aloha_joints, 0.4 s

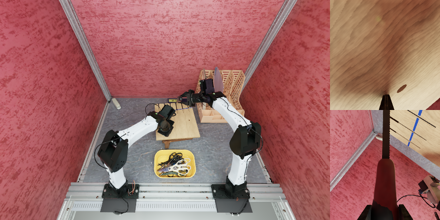R joints 17 113 106 -33 -46 107, 459 -30 276, 29 85 -45, -80 -5 -60, 29. L joints -38 102 81 -45 4 -96, 323 28 134, 27 -32 -91, 77 -49 40, 0. Camera -121 62 885, 63 0 -77, 0 -100 0
[-0.671, 1.778, 1.421, -0.785, 0.076, -1.674, 0.00, 0.305, 1.979, 1.852, -0.570, -0.811, 1.861, 0.32]

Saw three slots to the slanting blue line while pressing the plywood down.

[-0.671, 1.796, 1.410, -0.788, 0.078, -1.677, 0.00, 0.321, 2.061, 1.977, -0.558, -0.781, 1.886, 0.00]
